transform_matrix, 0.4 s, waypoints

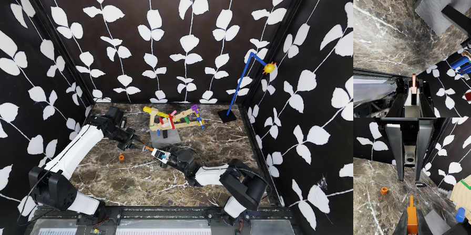R 256 56 178, 49 87 -7, 81 -42 40, 11. L 270 121 208, 3 -65 -76, 81 -43 40, 21. Camera -118 -48 892, 64 -1 -77, 0 -100 1
right matrix: -0.322 0.812 0.488 0.256 0.250 -0.424 0.870 0.056 0.913 0.402 -0.067 0.178; gripper: 0.011
left matrix: 0.586 0.810 0.025 0.270 0.626 -0.432 -0.649 0.121 -0.515 0.396 -0.760 0.208; gripper: 0.021

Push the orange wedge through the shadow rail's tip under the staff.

right matrix: -0.321 0.812 0.488 0.256 0.250 -0.424 0.870 0.056 0.913 0.401 -0.067 0.178; gripper: 0.000
left matrix: 0.592 0.805 0.033 0.269 0.618 -0.427 -0.660 0.123 -0.517 0.411 -0.751 0.216; gripper: 0.022
